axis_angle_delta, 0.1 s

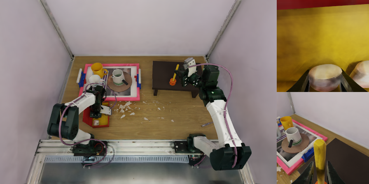R 330 -193 323, 75 59 -30, 62 -78 0, 10. L 200 290 18, -5 18 -98, -100 -6 4, 28. Camera -173 16 950, 51 0 -86, 0 -100 0

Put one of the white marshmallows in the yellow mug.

right position: 0.0 0.0 0.0; rotation: -0.76 -0.65 0.02 0.1; gripper: 0.0
left position: -0.4 -0.1 1.6; rotation: 0.01 0.77 0.64 0.8; gripper: 2.4
